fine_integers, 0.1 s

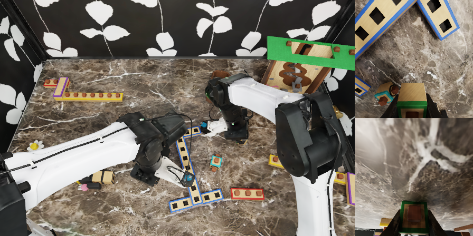R 355 -202 22, -8 -38 -92, 98 -18 -1, 31. L 212 76 81, 3 0 -100, -91 41 -2, 31. Camera 1 5 712, 53 1 -85, 0 -100 -1
35544,-20229,2161,21970,18272,-4603,3089,21249,7623,8117,-16984,26184,-250,3090

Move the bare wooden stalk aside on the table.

35545,-20123,2022,22056,18267,-4245,5734,21263,7629,8125,-16985,26178,-242,0
